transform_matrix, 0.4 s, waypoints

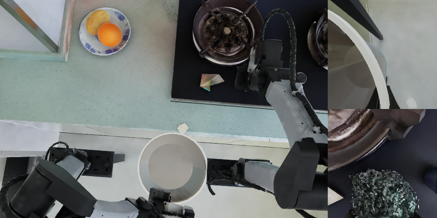R 303 -264 43, 29 -4 -96, -10 -100 1, 52. L -104 -34 -38, 10 -39 -91, -98 10 -15, 12. Camera 49 -9 816, 18 1 -98, 7 -100 0
right matrix: 0.951 -0.098 0.293 0.303 -0.089 -0.995 -0.043 -0.264 0.295 0.015 -0.955 0.043; gripper: 0.052
left matrix: -0.151 -0.983 0.103 -0.104 -0.915 0.099 -0.392 -0.034 0.375 -0.154 -0.914 -0.038; gripper: 0.012

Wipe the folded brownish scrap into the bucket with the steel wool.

right matrix: 0.956 -0.073 0.283 0.301 -0.069 -0.997 -0.026 -0.262 0.285 0.005 -0.959 0.032; gripper: 0.049
left matrix: -0.152 -0.983 0.103 -0.104 -0.914 0.101 -0.393 -0.034 0.376 -0.154 -0.914 -0.038; gripper: 0.000
